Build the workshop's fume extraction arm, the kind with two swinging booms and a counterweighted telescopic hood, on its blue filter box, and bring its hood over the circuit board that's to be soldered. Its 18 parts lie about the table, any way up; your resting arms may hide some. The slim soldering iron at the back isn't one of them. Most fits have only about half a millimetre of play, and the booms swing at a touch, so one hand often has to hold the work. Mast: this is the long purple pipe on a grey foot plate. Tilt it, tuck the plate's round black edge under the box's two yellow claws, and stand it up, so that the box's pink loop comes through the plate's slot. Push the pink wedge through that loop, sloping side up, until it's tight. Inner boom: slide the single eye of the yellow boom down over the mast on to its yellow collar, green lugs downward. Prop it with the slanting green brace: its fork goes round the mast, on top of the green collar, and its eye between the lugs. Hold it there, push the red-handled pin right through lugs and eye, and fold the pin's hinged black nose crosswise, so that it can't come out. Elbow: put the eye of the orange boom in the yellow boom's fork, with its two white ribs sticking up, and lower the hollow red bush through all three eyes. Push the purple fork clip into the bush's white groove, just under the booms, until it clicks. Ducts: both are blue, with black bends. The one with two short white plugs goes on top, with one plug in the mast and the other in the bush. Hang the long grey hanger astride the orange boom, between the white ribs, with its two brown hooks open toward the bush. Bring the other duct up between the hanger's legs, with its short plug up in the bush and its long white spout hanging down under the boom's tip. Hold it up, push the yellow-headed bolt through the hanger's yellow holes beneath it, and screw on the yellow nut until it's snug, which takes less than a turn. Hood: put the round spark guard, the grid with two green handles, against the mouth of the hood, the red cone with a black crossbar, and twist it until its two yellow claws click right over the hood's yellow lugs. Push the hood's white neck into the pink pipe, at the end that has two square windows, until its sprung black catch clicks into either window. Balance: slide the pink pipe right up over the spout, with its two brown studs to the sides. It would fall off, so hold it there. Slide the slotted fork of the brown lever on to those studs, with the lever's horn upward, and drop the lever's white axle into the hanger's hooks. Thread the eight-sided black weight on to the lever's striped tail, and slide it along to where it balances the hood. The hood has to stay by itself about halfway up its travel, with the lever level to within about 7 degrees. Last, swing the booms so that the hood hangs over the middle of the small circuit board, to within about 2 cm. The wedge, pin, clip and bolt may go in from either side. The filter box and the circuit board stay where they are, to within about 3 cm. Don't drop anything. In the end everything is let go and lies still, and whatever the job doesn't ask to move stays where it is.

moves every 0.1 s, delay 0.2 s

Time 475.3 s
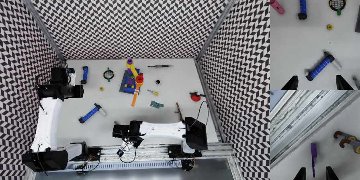C561 R497716285497600504422495563032 L420675342501588547600498503060

R503517499500494492500
R505515499500496493500
R507512500500497493500
R508510500500498494500
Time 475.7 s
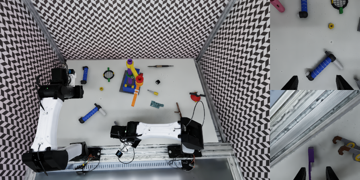C561 R495719285498600504420496559032 L419676342500589546600498503060

R508510499500498494500
R509510499500499493500
R509510499500499493500
R508509499500499494500
